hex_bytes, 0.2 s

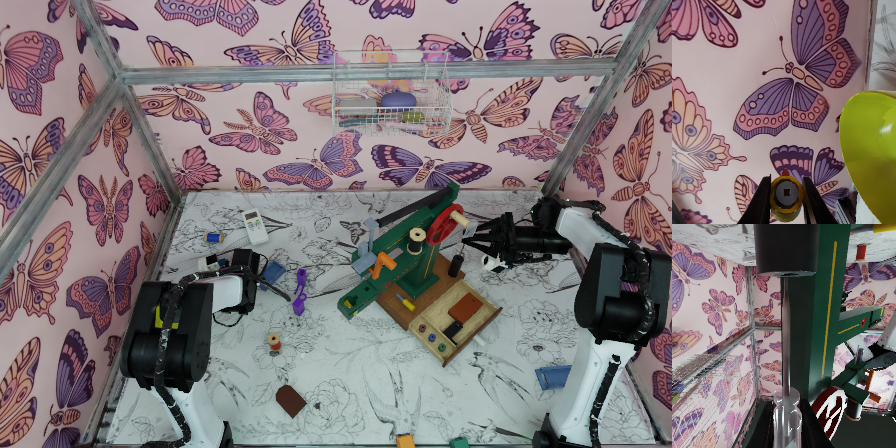R 281 683 523, -98 13 16, -17 0 -99, 17. L -379 753 418, -99 14 9, 13 98 -12, 23. Camera 880, -1 77 64, 100 2 0

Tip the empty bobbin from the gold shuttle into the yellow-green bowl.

82E8098147FF80780BFA18058037F97FF809CE7DEC
